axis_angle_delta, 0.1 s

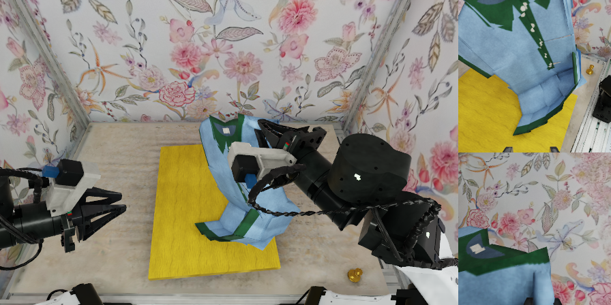R 192 -121 552, 83 56 -3, 20 -26 95, 12. L 107 134 445, 47 -80 -38, -86 -51 0, 24. Camera -133 -64 877, 64 0 -77, 0 -100 0

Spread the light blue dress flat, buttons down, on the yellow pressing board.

right position: 0.0 0.0 0.0; rotation: -0.49 0.34 0.80 0.1; gripper: 0.8
left position: 0.0 -0.2 0.0; rotation: -0.60 -0.34 -0.72 1.2; gripper: 2.5
